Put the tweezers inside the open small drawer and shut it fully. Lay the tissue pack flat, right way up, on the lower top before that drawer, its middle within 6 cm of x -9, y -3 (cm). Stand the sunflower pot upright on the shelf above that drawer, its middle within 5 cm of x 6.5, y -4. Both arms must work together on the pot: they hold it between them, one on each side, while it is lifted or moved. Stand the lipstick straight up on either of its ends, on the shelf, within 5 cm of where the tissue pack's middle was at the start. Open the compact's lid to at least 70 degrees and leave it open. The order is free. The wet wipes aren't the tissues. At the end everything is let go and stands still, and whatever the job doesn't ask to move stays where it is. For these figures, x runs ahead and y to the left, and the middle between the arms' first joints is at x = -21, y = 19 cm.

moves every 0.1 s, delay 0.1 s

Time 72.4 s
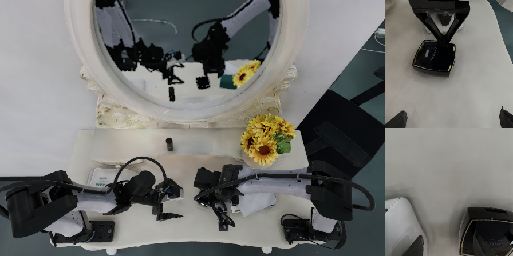C561 R530724299501600499400501504050 L495722292587548492493497400092

R516494503 L512508481499506495500
R510494501 L506504489499503498500
R506494501 L502504493
R504494500 L501502496
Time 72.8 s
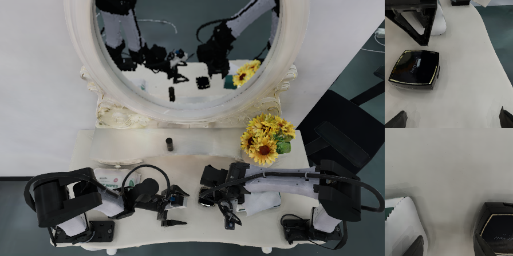C561 R532724299500600499400500504050 L497723290589545490489498401092

R503494500 L501502497
R503494500 L501502497
R503494501 L501501497
R502494501 L501501498
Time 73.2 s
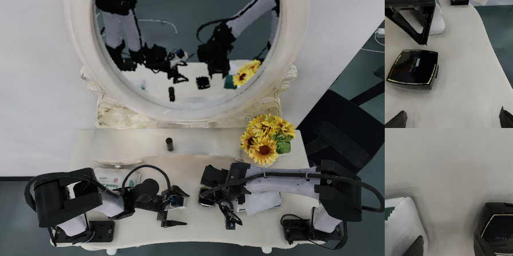C561 R533723299500600499400500503050 L497723289588546489489497401092

R501496500
hold
hold
hold
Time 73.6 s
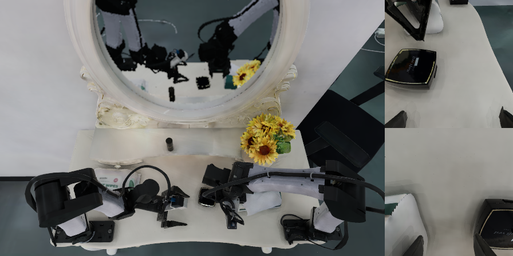C561 R533722300499600499400499502050 L497724289588546489489496401092

hold
R493497499501502500500
R486495499501503500500
R474491501502506500517
R463488503503508501517
R455490505504508500529
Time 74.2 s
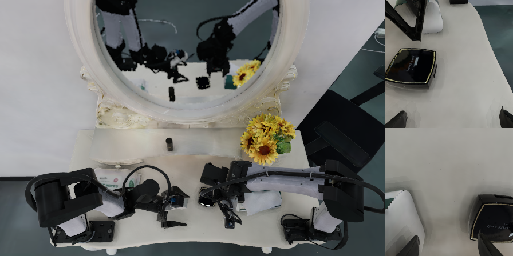C561 R527719301498600501400498506072 L497724289588546489489496401092

R454491508504509499522
R461494508504508500510
R471497505503506500500
R483500501502504500500
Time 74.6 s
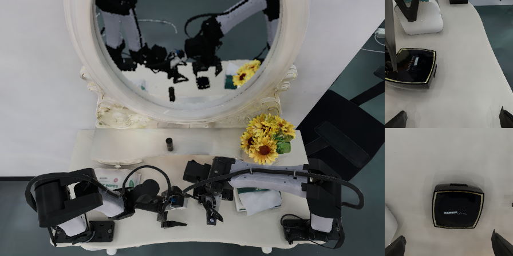C561 R518716303499600503401499511087 L497724289588546489489496401092

R488502500
R491503499
R491503499
R491503498
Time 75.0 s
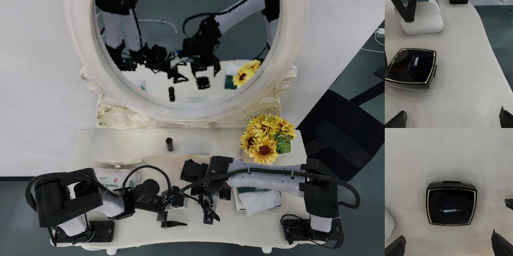C561 R517716303499600504401498513087 L497724289588546489489496401092

R491503498
R493503498
R496502499
R498501500
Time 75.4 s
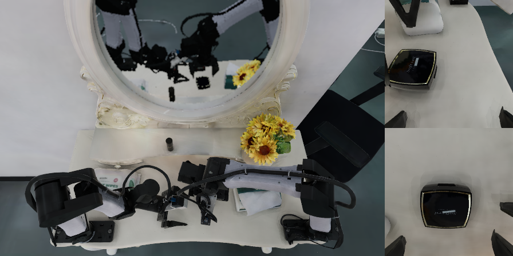C561 R515717303499600505401498513087 L497724289588546489489496401092

hold
hold
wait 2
R500504496494500500500 L501501499500502499500
R501507492487501501500 L503503497500504499500
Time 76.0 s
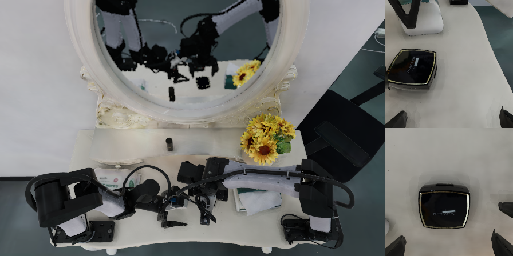C561 R514717303499600505401498514087 L497724289588546489489496401092

R505512494485503501500 L503504497500505499500
R507514497483504501500 L504501497501506498500
R509517500487503500500 L504500498501505498500
R511522498489501499500 L504500499501504498500
